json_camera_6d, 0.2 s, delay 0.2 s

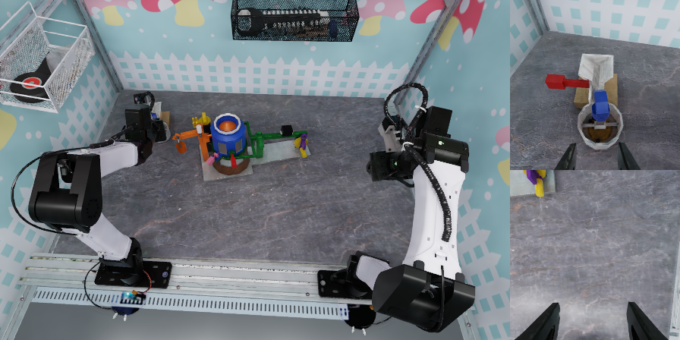R 319 -5 747, -6 8 100, 100 -7 6, 54. L -339 -148 958, -18 -42 89, 98 -15 12, 32. Camera 845, 1 -56 -83
{"right": {"position": [0.319, -0.005, 0.747], "rotation": [-0.077, -0.994, 0.077, 0.995, -0.072, 0.062], "gripper": 0.054}, "left": {"position": [-0.339, -0.148, 0.958], "rotation": [-0.085, -0.896, -0.435, 0.981, -0.152, 0.122], "gripper": 0.032}}

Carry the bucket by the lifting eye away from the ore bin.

{"right": {"position": [0.319, -0.005, 0.747], "rotation": [-0.076, -0.994, 0.077, 0.996, -0.072, 0.062], "gripper": 0.055}, "left": {"position": [-0.336, -0.155, 0.955], "rotation": [-0.082, -0.890, -0.449, 0.979, -0.157, 0.133], "gripper": 0.032}}
